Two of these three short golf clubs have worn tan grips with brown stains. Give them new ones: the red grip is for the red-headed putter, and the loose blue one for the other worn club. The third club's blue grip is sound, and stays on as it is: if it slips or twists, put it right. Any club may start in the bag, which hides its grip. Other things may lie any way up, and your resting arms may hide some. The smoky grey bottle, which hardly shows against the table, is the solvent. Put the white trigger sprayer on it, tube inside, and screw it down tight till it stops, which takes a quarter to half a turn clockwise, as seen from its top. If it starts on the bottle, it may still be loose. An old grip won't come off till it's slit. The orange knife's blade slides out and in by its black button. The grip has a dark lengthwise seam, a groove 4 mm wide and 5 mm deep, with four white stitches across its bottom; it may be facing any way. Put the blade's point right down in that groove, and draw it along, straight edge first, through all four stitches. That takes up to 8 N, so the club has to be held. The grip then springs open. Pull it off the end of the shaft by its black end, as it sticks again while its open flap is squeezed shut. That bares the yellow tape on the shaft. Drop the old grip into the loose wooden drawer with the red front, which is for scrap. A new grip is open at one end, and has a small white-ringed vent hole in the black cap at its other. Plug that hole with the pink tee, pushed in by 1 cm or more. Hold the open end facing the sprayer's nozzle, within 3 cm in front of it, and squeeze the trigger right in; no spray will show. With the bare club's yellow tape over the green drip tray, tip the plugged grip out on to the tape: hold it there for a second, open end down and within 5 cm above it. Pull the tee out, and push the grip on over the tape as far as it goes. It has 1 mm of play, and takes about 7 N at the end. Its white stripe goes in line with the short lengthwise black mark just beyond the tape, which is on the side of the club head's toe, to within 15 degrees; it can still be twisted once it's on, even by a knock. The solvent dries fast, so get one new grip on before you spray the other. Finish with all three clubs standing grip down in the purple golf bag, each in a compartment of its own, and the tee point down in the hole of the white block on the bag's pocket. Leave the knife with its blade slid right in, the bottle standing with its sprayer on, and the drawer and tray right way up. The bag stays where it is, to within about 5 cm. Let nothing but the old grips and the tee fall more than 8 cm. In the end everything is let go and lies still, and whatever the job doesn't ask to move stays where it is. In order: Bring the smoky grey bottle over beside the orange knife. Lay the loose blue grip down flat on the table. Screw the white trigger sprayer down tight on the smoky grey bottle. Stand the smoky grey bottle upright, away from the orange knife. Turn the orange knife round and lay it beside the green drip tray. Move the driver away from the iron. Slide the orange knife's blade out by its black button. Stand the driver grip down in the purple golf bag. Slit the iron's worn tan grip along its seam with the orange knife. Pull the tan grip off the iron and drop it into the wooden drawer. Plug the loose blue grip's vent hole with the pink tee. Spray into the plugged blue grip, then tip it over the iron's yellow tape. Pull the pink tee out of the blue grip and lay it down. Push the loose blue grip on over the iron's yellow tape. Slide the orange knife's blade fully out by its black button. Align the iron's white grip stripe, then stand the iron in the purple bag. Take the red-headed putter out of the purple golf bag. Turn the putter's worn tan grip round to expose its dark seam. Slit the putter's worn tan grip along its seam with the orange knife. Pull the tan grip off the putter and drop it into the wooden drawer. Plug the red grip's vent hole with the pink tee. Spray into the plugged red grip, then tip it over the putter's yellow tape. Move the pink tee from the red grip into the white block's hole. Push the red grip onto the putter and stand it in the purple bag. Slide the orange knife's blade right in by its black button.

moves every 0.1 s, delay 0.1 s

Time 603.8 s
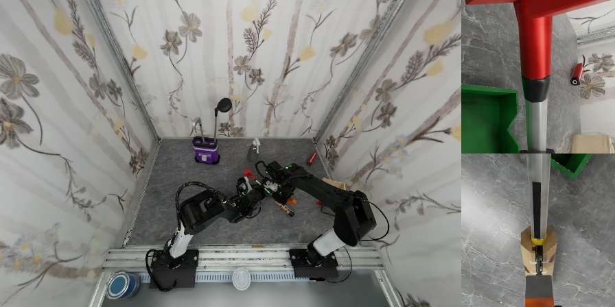C551 R566702341518598501568487572017 L545704362555533577546412505010

R505501495
R506500494
R507501493
R509501491
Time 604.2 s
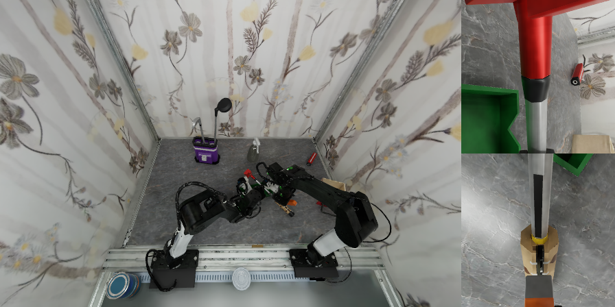C551 R566702340516599503568487573017 L545704362555533577546412505010

R512503489
R514504486
R516505484496501498490
R518505482495501497490
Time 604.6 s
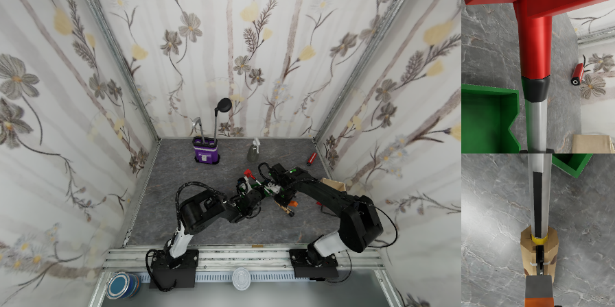C551 R567703340512599506568487572017 L545704362555533577547412505010

R521506480494501496490
R523507478494500495490
R525508476493500494490
R526508475492501493490
